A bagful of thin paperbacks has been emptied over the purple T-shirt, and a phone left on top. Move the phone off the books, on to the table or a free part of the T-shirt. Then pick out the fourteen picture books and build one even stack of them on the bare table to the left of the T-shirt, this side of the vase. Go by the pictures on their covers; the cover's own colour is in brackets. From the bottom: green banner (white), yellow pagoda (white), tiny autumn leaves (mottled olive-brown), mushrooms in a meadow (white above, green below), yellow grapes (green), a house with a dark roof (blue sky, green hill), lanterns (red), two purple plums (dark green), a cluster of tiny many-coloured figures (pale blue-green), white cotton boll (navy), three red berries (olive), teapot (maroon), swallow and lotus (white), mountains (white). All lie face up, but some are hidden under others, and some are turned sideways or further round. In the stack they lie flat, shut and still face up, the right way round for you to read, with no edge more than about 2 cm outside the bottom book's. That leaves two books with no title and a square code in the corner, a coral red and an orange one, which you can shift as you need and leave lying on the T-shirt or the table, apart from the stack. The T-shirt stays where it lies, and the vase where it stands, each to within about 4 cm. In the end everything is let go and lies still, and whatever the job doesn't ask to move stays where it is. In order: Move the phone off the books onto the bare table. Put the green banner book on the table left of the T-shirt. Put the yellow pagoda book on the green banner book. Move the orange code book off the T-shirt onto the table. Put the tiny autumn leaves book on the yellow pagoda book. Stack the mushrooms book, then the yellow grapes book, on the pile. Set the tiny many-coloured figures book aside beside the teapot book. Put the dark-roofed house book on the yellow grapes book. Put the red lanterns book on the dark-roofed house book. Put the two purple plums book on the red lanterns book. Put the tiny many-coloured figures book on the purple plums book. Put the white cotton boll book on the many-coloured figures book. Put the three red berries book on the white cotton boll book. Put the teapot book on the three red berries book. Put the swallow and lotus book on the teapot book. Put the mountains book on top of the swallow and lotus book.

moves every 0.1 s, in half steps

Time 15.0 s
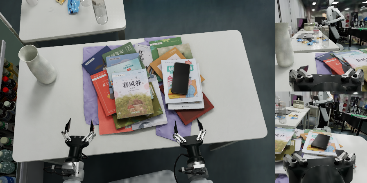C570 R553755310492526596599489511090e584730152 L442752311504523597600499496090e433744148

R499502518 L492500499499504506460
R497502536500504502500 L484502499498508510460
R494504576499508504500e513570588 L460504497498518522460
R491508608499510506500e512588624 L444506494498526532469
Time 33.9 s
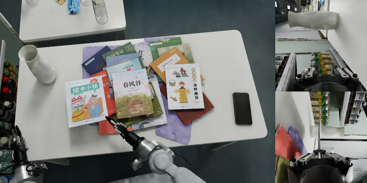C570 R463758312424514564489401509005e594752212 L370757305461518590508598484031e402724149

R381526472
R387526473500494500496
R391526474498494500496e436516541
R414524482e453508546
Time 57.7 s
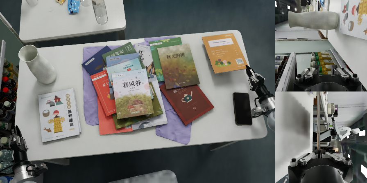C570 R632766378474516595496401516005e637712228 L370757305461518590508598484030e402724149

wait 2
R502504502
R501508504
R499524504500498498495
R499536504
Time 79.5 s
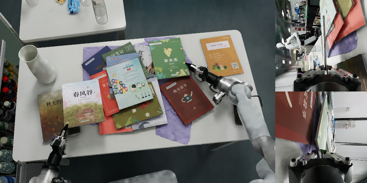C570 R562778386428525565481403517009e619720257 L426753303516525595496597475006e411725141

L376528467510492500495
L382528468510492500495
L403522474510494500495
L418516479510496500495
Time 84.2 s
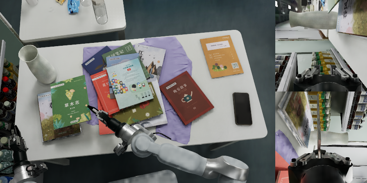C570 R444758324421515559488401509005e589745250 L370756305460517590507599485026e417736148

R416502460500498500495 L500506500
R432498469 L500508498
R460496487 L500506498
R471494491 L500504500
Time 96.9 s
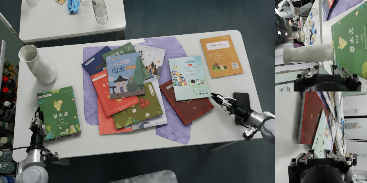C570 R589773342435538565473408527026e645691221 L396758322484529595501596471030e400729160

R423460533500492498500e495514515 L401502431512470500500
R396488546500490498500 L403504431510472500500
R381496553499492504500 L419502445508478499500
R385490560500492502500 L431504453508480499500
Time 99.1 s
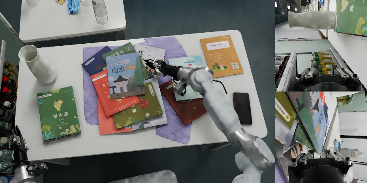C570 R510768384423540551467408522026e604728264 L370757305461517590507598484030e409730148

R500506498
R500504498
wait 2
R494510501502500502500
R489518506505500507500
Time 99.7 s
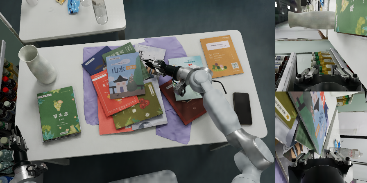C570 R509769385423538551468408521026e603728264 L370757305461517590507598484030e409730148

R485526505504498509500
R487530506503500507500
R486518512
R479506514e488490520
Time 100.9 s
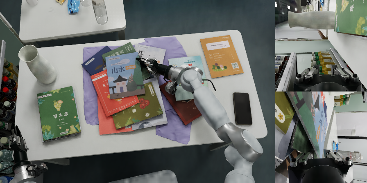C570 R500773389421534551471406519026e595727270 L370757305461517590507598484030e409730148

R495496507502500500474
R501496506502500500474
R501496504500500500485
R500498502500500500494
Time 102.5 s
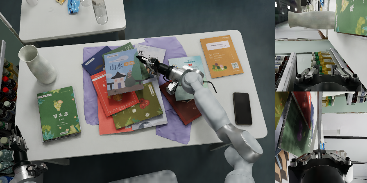C570 R500764390417515554487401508005e596728269 L370757305461517590507598484030e409730148

R471430482510500514495e516498493
R438414462504498503495e528492491
R402418437506492503495
R386448424506490503495
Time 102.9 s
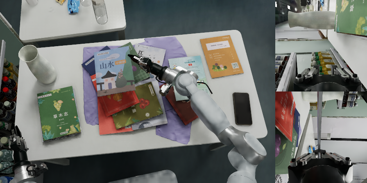C570 R490751385417511554490401504005e598728268 L370757305461517590507598484030e409730148

R382482420504492501495
R380484421504492501495
R382488422504492501495
R386486424504494501495
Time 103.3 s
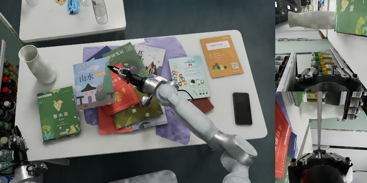C570 R464750368414511551488401501005e591733266 L370757305461517590507598484030e409730148

R386488424502494500495
R384486422504492501495
R383488426504492501495
R383490430502494500495e432524496
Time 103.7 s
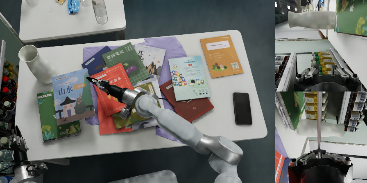C570 R441750354413511547486401499005e581738266 L370757305461517590507598484030e409730148

R389502437502494500495e431520498
R401514443504494503495
R437542468
R462554483
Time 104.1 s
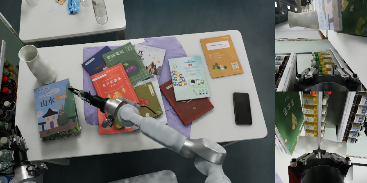C570 R424753344411510544487401496005e569741265 L370757305461517590507598484030e409730148

R485550495
R489532494e492494509
R494508499e500490512
R498496502
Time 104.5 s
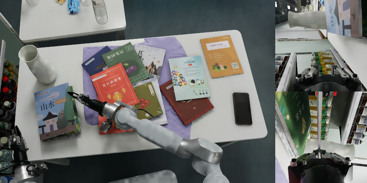C570 R422761343411511545487401497005e567741266 L370757305461517590507598484030e409730148

R503492505
R501492504
R501492504
R500492502
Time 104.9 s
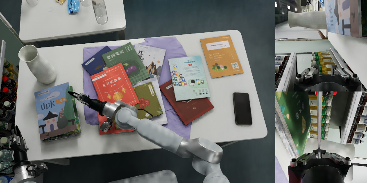C570 R422761343411510545487401497005e567741266 L370757305461517590507598484030e409730148

R500492502
R500494502
R500494500
hold
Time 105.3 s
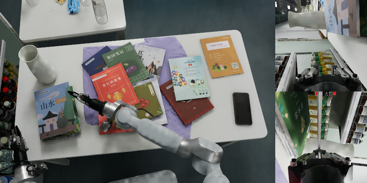C570 R422761343411510545487401496005e567741266 L370757305461517590507598484030e409730148

hold
hold
hold
R500506500
R500512500
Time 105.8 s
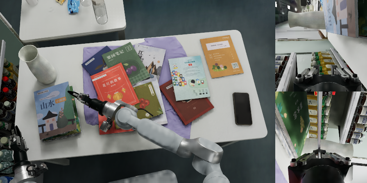C570 R422760344411509545488401496005e567741266 L370757305461517590507598484030e409730148

R500528500
R496538497e493496505
R497548495499500496495e493496507 L516502503498498500500
R498546500 L532504504496496499500
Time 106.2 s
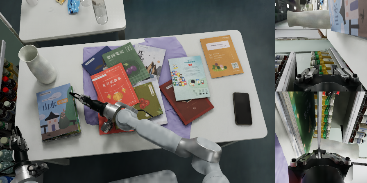C570 R422767344412510546487401497005e566740267 L372758305459518589507598483030e410731148

R496528501492502490521 L575506512492496497500
R494518499483502483521 L605508515489494496500
R494498499483500481517 L628504521489496494500
R496494501483500481505e502472533 L632504522489498492500e553556532
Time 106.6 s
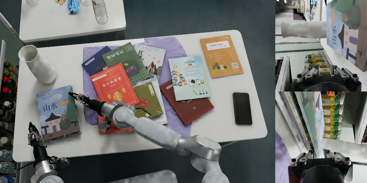C570 R422771344414526544475404509025e565738269 L391760307455528585510596474030e413736153

R495498503483502483500e498470534 L632504522491502492500e563560532
R496502501483500481500 L629504519491502492500
R520500512490500488500 L627504519489508494500
R544490528 L631506520489512492500e553540534
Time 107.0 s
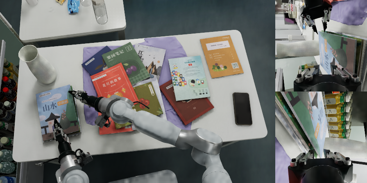C570 R424770346418538542466408518026e567733274 L416763310458537583514593466030e422745160

R579484533 L627508519489516492500e558538527
R593464527 L629508519489520492500
R605472527500498498500 L621514518489524494500
R614490533e586474497 L623524516489528494500e548522517
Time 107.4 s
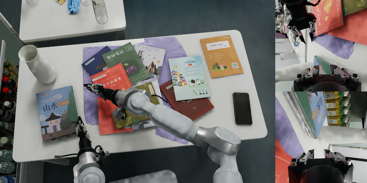C570 R443765352418539542466408518026e582730274 L441766313473546585512589456030e430751165

R624502543499500496500 L614530511489528496500e560520505
R622502543 L609536504487526496500
R620498542499500496500 L586530499490524498500
R623504541 L571520499494520499500e515506505
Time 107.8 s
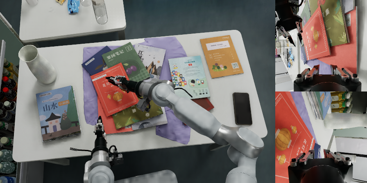C570 R468764361418541541464409519026e598724272 L461771314489553584506585448030e437754167

R624504543499502496500 L547516496494514499500e518504499
R626510545 L531512496496508499500
R628510546499502496500e544482480 L513506498
R630512546499502494500e540482483 L508504499
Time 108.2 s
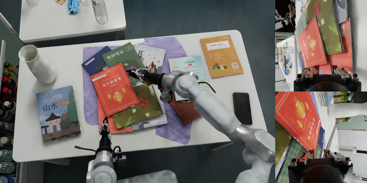C570 R493763369419542541462409519026e609718269 L467773314494554584504584446030e439754167

R626516543499502494500
R620520542
R595528536
R576540528497502495500
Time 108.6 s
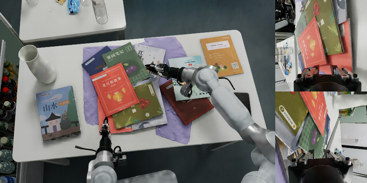C570 R513766376420543541461410519026e614715267 L467773314494555584504584446030e439754167

R546540514
R531530510
R510520500
R504516499e501492504
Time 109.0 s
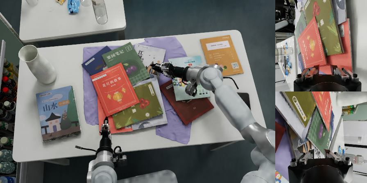C570 R518770378420544541461410520026e614715267 L467773314494555584503584446030e439754167

R503512496e503492505
R506510499
R508508501
R504508499
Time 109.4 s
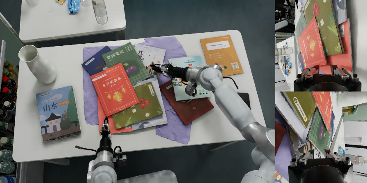C570 R518770378420545541460411520026e614714268 L467773314494555584503584446030e439754167

R504508499
R502506498
R502504500
hold
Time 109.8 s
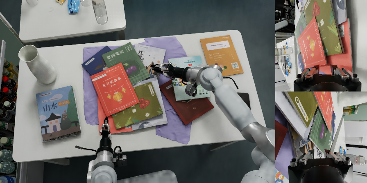C570 R518771378421545541460411521026e614714268 L467773314494555584503584446030e439754167

hold
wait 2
L499508506504500499500
L500514510508500499500
L499526508506500499500
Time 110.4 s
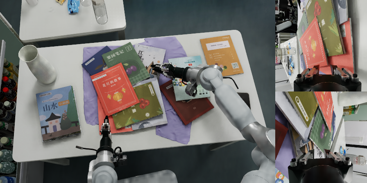C570 R519771378421545541460411521026e614714268 L467774315494551586503586450030e440754166

L500526510506500499500
L497518516
L496510520
L496500524
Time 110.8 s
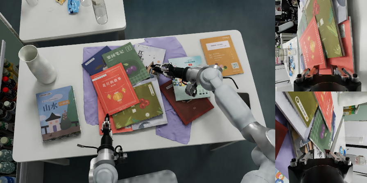C570 R518771378421545540460411521026e614714268 L467777319495549587503587451030e440755168

L494500521
L495502517
L496500509
L498500510
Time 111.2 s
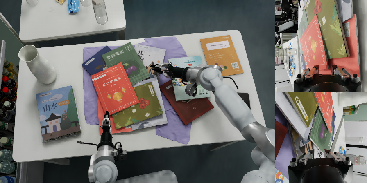C570 R518771378421545540460411521026e614714268 L467777322494549587503587451030e441755171

L497500514
L497500516e489502518
L496500511e487502516
L497500506500500500470
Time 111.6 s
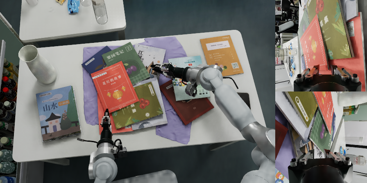C570 R518771378421545540460411521026e614714268 L467777324495549587503587451025e440756173

L498500502500500500470
L498500500500500500481
L498500500500500500490
L498500500500500500491
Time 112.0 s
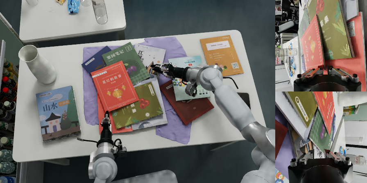C570 R518771378421545540460411521026e614714268 L467777325495549587503587452010e440756174

L498500500500500500491
L498500498
L500500498
L500502500
hold
L500494500504500501491
L500488500508500501491
L500474498516500501491
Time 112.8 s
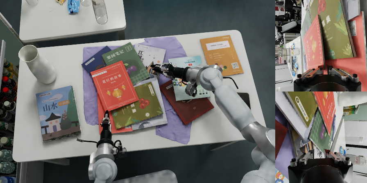C570 R518771378421545540460411521026e614714268 L467774325494544590503590456009e439755172

L500462500524500502491
L500460498526500501492
L500460498526500501493
L498460498526498503494
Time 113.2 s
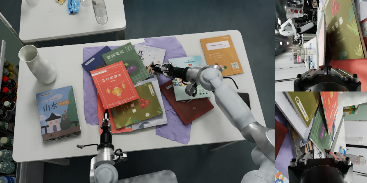C570 R518771378421545540460411521026e614714268 L467766325494528596502596472005e440754167

L496458499528498503495
L458458486512502500496
L420458473494504499496
L391450464493504503496
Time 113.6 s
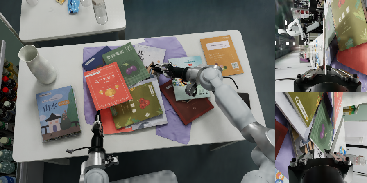C570 R518771378421545540460411521026e614714268 L457759321496522598502598478005e432749160

L396456455498504502496
L394474448498504502496
L394478448498504502496
L389480449501504504496
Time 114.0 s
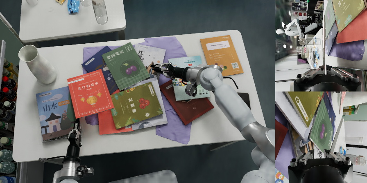C570 R518771378421545540460411521026e614714268 L436754310500524597502597476005e419737148

L391480450504504503496
L389496449506504503496
L389506449509504504496
L391522450510502502496
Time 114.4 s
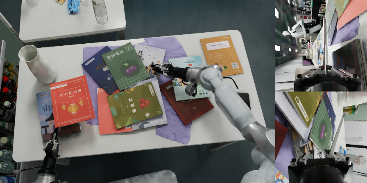C570 R518771378421545540460411521026e614714268 L416753300505518598500598482005e413724138

L395526450510502502496e482458476
L414526460508502501496e482468489
L428522469506500501496
L455512480506500499496
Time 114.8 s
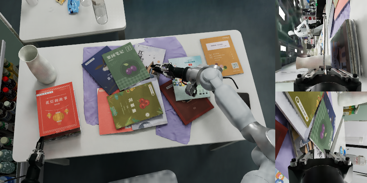C570 R518771378421545540460411521026e614714268 L401758293506512599500599488005e411719135

L468506488
L487500496
L494494499
L498492502
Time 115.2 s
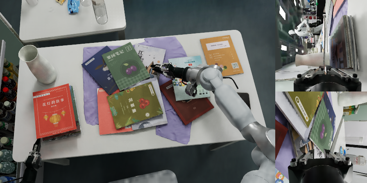C570 R518771378421545540460411521026e614714268 L398759292506512599500599488005e411719135

L500492502
L500492502
L500492502
L500494502
L500496502
hold
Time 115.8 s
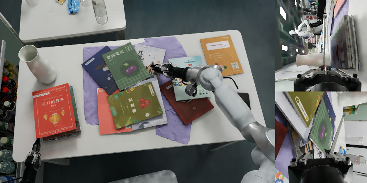C570 R518771378421545540460411521026e614714268 L398758292506511599500599489005e411719135

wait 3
L500504500
L500510500
L502526498
L504536499500502500496
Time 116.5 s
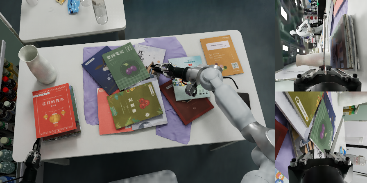C570 R518771378421545540460411521026e614714268 L398760292507510599500599490005e411720136

L504544499
L500544498500502500496
L502534498487502502522
L500522500475500502522
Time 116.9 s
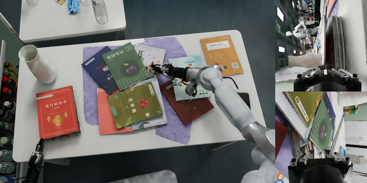C570 R518771378421545540460411521026e614714268 L398768292508516598499599484014e410721137

L502506502473500503518
L504506503473500503505
L504506503473500503500
L504506503473502503500
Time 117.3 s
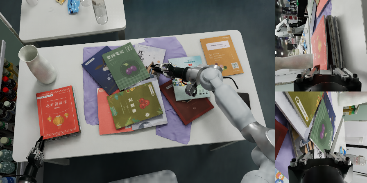C570 R518771378421545540460411521026e614714268 L398769293507534594498594467026e405715137

L500482478486502501500
L494460454
L526468503496502501500
L559476566493506503500
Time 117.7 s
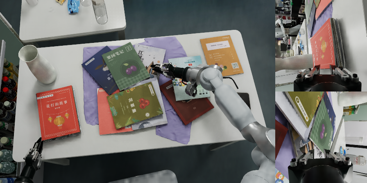C570 R518771378421545540460411521026e614714268 L401763293508541591496591459026e402710137

L586480599496512501500
L587496601494512501500
L585504601494512501500e447534614
L583504603494510501500e466546618
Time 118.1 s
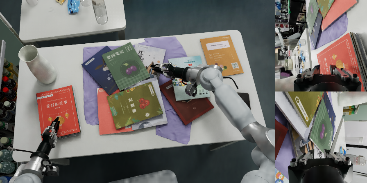C570 R518771378421545540460411521026e614714268 L418761313514544589492590456026e392717158

L581508602493510503500
L583502604496510501500
L581506604494510501500
L581508604494510501500
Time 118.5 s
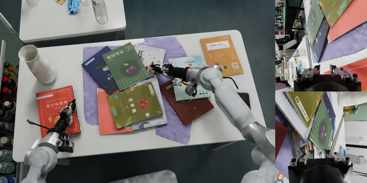C570 R518771378421545540460411521026e614714268 L434762334520548585488588453026e394731182

L580510606494510501500
L581514604493508503500
L581516604493508503500
L583516604494510501500
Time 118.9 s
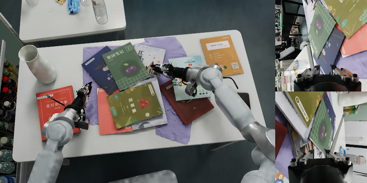C570 R518771378421545540460411521026e614714268 L451763356525551582484586451026e404739207

L579518604493510503500
L577520601491508503500
L574520597491508503500
L570520594493508503500
